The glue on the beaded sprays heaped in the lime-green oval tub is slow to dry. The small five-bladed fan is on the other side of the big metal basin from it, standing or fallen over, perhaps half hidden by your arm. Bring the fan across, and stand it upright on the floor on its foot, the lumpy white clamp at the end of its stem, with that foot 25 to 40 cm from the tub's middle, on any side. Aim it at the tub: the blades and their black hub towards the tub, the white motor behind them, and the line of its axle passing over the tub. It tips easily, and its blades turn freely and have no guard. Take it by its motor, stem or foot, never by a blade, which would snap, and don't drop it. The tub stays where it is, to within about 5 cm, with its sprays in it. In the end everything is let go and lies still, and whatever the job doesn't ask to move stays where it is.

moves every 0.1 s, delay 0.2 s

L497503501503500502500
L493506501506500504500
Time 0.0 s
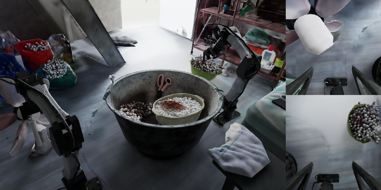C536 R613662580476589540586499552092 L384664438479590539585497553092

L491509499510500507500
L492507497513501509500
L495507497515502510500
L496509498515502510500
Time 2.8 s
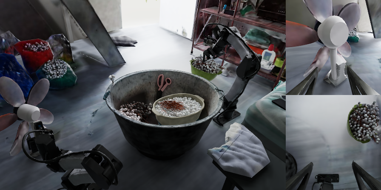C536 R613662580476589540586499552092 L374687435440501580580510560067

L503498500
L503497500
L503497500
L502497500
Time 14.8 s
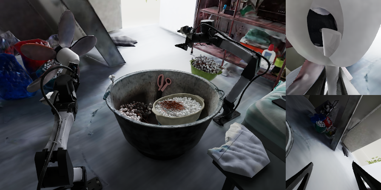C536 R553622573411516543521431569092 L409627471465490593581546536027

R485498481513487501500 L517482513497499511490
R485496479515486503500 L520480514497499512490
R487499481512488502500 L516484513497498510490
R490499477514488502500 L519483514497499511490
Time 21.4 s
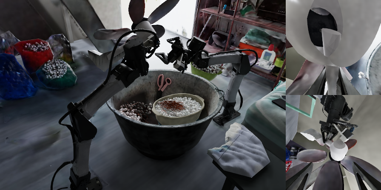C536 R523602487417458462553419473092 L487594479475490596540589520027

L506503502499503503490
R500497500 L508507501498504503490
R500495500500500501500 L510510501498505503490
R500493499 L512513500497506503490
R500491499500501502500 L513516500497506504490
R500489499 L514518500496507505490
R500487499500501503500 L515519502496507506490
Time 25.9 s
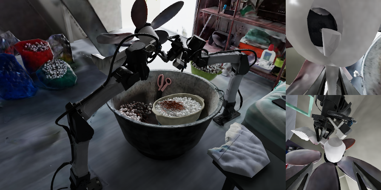C536 R522599487418457463554421473092 L490599479480493598541590515027

R500498500 L506507501498503504490
R500498500 L506507501498503504490
R500498500 L506506501498503504490
R501498500 L506507501498503504490
R501498500 L506506501498503504490
R501498500 L506506501498503503490
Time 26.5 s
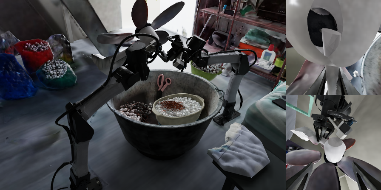C536 R522599487418456463554421473092 L490599479480493598541590515027

R501498501 L506506501499503503490
L506505501499503503490
L506505501499503503490
L506507501498503504490
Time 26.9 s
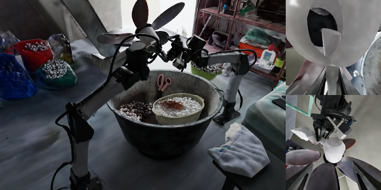C536 R522598487418456463554421473092 L490599479480493598541590515027

L506506501498503504490
R493494497 L506506501498503504490
R486489494 L506506501498503503490
R477486490500501499500 L506506501499503503490
R472487488 L505505501499503503490
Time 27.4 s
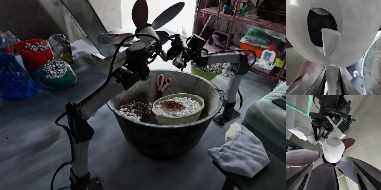C536 R521595486419455463556421473092 L490599479481493598540590514027

R474489489 L506505501499503503490
R479491492 L506506501498503504490
R485494495 L506506501498503504490
R488496495 L506506501498503504490
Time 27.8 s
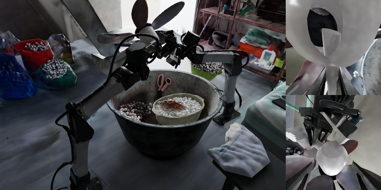C536 R512591483418456463555421473092 L490599479481493598541590515027

R489497495 L505506501499503503490
R491500496 L505506501499503503490
R492502497 L505506501499503503490
R492502497 L505506501498502504490
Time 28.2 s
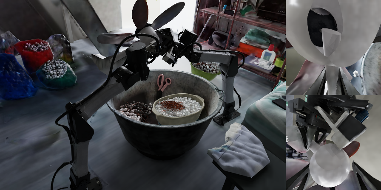C536 R509588481418455464555421473092 L490599479481493598541590514027

R492501496 L505506501498502504490
R491502496 L505506501498502504490
R491503496 L505506501498502503490
R491503496 L505506501498502503490
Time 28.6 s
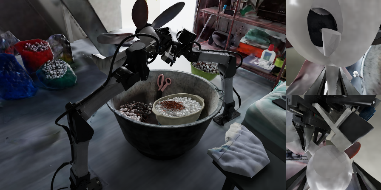C536 R507587481418455464555421473092 L490599479481493598541590514027

R494504497500500498460 L505505501499502503490
R495504498500500498460 L505504501499502503490
R499501497500500499460 L505505502499502503490
R499502497500500499460 L505505501499502503490
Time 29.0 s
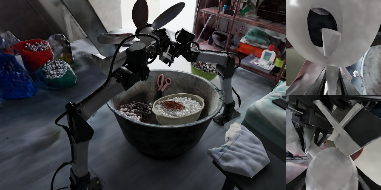C536 R505588480417456465554421472079 L490599478481493598540590514027

R499502497500500499460 L505506502498502503490
R499502497 L505506502498502503490
R499502497 L505506502499502503490
R499502497 L505506502499502503490
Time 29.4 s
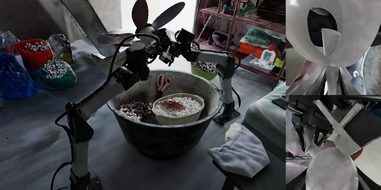C536 R505587480417456465554420472079 L490599478481493598541590514027

R499502498 L505506502498502503490
R499502498 L505507502498502503490
R499502498 L504506502498502503490
R499502498 L505506502498502503490
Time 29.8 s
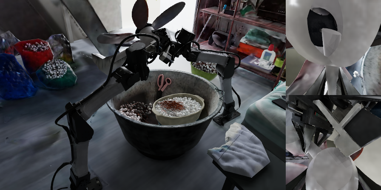C536 R506587480417457465554420472079 L490599478481493598541590514027

R499502498 L505506502498502503490
R499502498 L505506502499502503490
R499502498 L505505502499502504490
R499502498 L505506502498502504490
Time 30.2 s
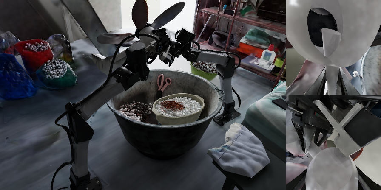C536 R505587480417457465553420472079 L490599478481493598541590514027

R499502498 L505506502498502503490
R499502498 L504506502498502503490
R499502499 L504506502499502503540
R499502498 L505506502499502503540
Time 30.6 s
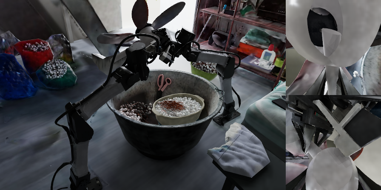C536 R506587480417457465553420472079 L491599478482493598541590514027

L505508503498501504540
R507490502499499504490 L508513505497501505515
R510487503499499505490 L508513505497501505509
R513482504499500506490 L508513505497501505500
